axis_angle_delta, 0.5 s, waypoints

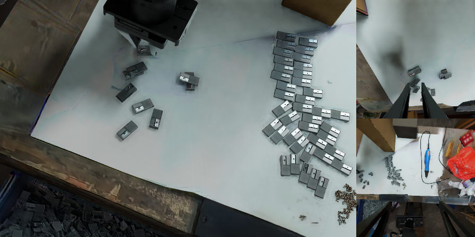R 274 -354 312, 46 -1 -89, -1 -100 1, 93. L 382 56 43, -2 -4 -100, -12 -99 4, 23. Camera 1 -1 699, 41 -2 -91, 29 -95 15

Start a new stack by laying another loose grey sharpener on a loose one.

right position: 0.0 0.0 0.0
left position: -6.9 -2.3 0.3; rotation: 0.05 0.01 1.00 43.9; gripper: 2.4
